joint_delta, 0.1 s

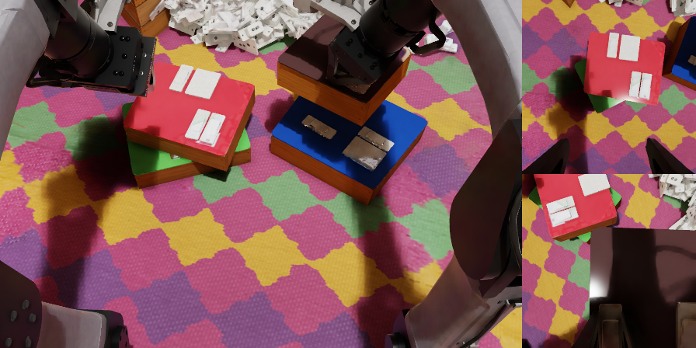R joints 7 93 94 -73 -18 -46, 343 -101 232, 25 36 -90, 82 -57 0, 21. L joints -1 77 84 -71 6 6, 304 176 252, 42 -10 -90, -16 -99 4, 71. Camera -124 -3 710, 54 1 -84, 1 -100 0

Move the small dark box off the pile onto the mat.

R447453433541521535479 L449507445595480470501
